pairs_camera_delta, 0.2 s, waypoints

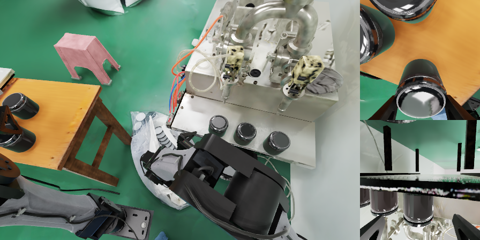R 85 78 587, 65 -47 60, -75 -55 38, 91. L -452 34 433, 4 46 89, 97 -24 9, 62. Camera 582, -8 -49 -87

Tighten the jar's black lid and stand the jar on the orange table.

R: position x=+0 y=-1 z=-1 rotation rx=+0.0 ry=+0.6 rz=-0.6 grip=+1 | L: position x=-5 y=-1 z=+5 rotation rx=+1.2 ry=+0.6 rz=+0.4 grip=-16
